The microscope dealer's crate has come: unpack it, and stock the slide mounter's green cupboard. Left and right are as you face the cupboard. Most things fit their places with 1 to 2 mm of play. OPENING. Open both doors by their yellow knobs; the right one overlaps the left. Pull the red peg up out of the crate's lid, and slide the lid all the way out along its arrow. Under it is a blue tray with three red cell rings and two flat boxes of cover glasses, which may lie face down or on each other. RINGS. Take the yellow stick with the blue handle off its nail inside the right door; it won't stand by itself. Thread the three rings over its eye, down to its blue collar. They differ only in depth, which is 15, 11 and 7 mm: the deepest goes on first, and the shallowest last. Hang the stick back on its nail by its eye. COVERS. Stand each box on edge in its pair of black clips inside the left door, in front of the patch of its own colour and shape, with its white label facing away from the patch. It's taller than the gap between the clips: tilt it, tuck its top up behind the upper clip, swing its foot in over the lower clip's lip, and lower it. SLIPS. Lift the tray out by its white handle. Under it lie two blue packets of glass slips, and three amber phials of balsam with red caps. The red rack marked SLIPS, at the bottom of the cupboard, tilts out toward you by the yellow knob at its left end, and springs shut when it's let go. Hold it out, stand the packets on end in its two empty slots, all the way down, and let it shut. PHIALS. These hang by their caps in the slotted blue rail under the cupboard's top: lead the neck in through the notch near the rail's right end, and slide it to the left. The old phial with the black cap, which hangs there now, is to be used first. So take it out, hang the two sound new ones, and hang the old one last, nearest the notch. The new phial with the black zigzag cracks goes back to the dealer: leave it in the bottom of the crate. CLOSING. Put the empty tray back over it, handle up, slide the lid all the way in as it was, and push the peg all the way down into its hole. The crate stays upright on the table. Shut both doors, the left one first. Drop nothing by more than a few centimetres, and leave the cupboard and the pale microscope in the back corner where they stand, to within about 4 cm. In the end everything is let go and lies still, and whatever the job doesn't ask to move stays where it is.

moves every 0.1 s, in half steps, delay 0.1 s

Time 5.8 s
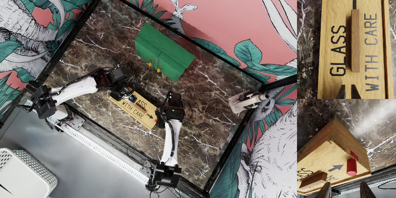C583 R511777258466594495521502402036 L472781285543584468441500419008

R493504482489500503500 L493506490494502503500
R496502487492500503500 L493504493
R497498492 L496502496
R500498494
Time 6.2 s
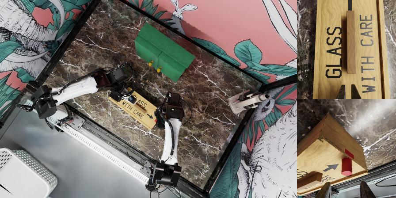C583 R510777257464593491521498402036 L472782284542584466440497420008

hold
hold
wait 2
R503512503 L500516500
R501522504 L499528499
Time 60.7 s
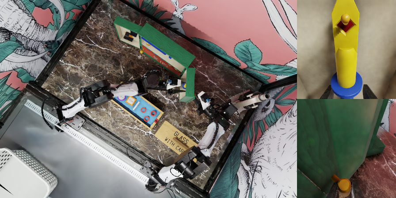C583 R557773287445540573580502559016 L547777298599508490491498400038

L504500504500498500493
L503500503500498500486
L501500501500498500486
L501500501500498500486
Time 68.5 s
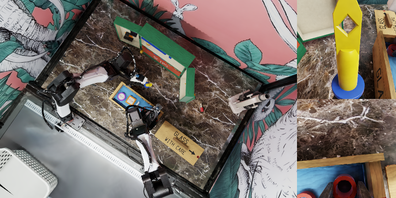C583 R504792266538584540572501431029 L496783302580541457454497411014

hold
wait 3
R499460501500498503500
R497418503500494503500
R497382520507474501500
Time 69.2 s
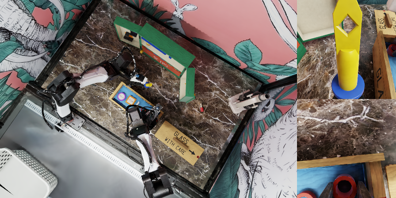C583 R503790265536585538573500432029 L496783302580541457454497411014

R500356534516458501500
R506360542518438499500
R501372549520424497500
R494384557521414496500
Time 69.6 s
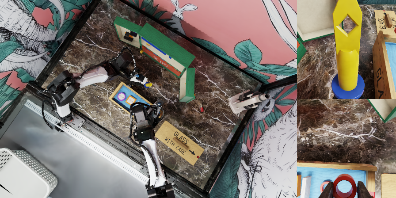C583 R505771271522583551586508450029 L496783302580541457454497411014

R486384562525408497500
R479388569530404499500
R474392568534402500500
R472412568534400500500
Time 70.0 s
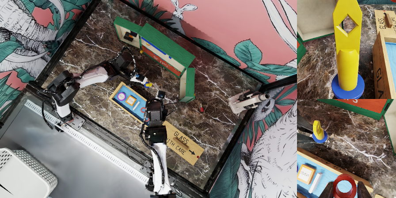C583 R507758279497579561598513488029 L496783302580541457454497411014

R470434566533400501500
R467454564533400501500
R467462558534400503500
R466466554534400503500
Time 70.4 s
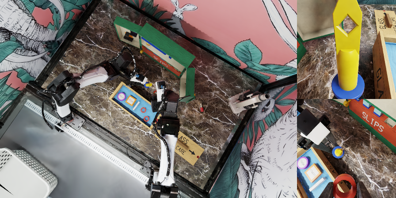C583 R508754289471573562595515527029 L496783302580541457454497411014

R467468549533400504500
R463482534528418503500
R459500516524436504500
R458510494516458504500
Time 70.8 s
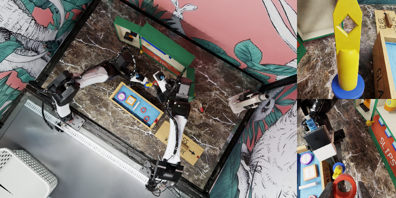C583 R507753299446565553576511564029 L496783302580541457454497411014

R467506496511474503500
R476494499510486501500
R482492499507492501500
R483494500504494501500
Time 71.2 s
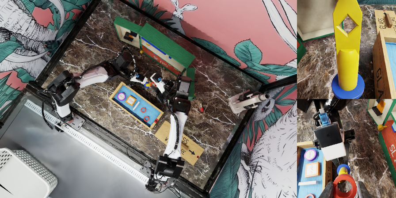C583 R505756298439563548568509573029 L496783302580541457454497411014

R483494500504494501500
R484492501504494501500
R484492501504494501500
R487492501504496501500
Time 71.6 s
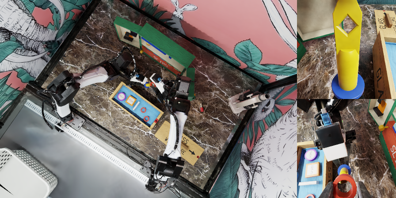C583 R504756298438563548567509574029 L496783302580541457454497411014

R493494501
R499496501
hold
hold
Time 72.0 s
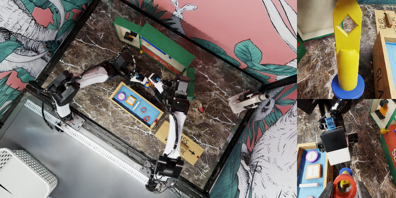C583 R503755299437561548566508575029 L496783302580541457454497411014

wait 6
R500498500
R501500501
R501502501
R500504503
R500508503
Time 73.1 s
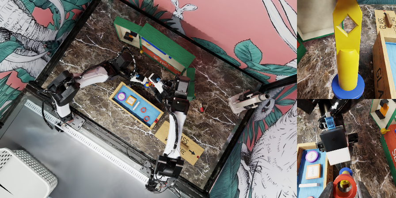C583 R503755299437561548566508575029 L496783302580541457454497411014

R497512503
R497514503
R496514504
R493516507
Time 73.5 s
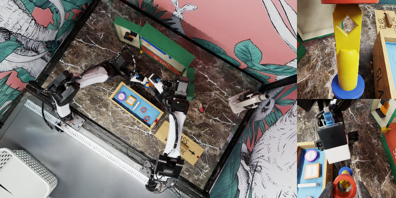C583 R503757299437561548566508575029 L496783302580541457454497411014

R490522507
R489532508
R489538508
R487536510
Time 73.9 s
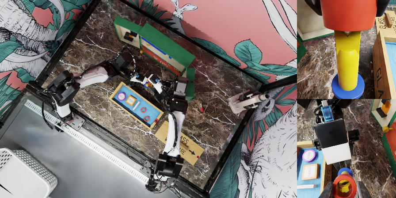C583 R501761299437561549565507576029 L496783302580541457454497411014

R489534508
R489534508
R489536506494502500500
R489538506493502499500
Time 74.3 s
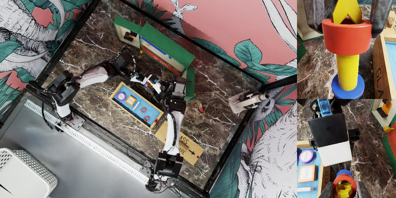C583 R501763300437560550565506576029 L496783302580541457454497411014

R489540506492502500500
R489540506492500500500
R490536504492500500500
R493532504492500500500
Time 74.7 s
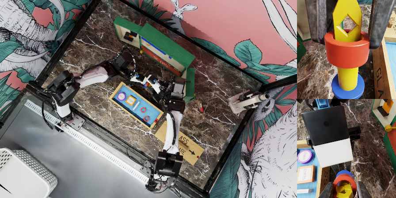C583 R500765300437560550565506576029 L496783302580541457454497411014

R493526504493500499500
R493524504494500500500
R494522503
R494522503
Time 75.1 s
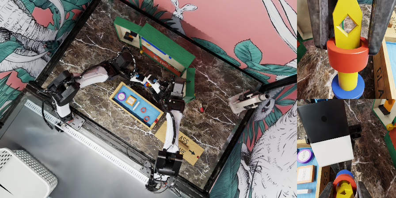C583 R500766300437560549565507576029 L496783302580542457454497411014

R494518503
R496512501
R499506499
hold
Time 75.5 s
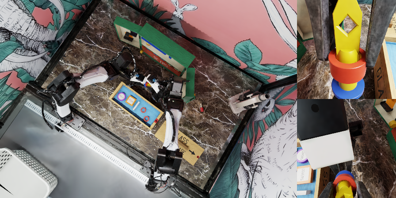C583 R499769301437561548565508576029 L496783302580542457454497411014

hold
hold
hold
R500500500499502499515
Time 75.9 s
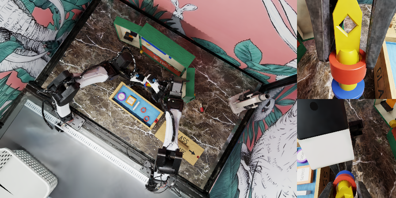C583 R499769301437561548565508575029 L496783302580542457454497411014

R500500500499500499515
R503498500500502500509
R507498501
R508498500
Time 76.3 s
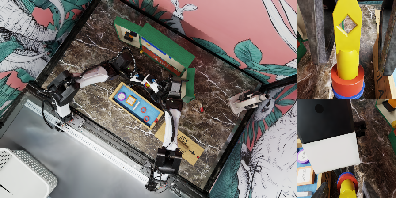C583 R498769300436561547565509576043 L496783302580541457454497411014

R507496501
R513486499
R518478496
R524468493
R523458492
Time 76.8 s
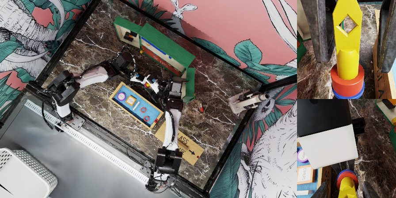C583 R499770300437562547566511575043 L496783302580541457454497411014

R520446492506498497500
R516442490507496499500
R514438489507496499500
R514438486508496500500
